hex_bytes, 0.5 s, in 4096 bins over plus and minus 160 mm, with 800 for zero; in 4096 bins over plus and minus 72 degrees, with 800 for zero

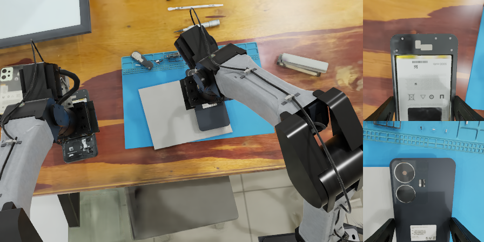R 15 798 374, -7 96 26, 98 1 22, 73. L -284 770 294, -7 95 32, 98 0 22, 76. Camera 845, -5 93 36, 100 6 0

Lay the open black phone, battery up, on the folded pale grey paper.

7FB8048168088047FF53080080080080080080047F
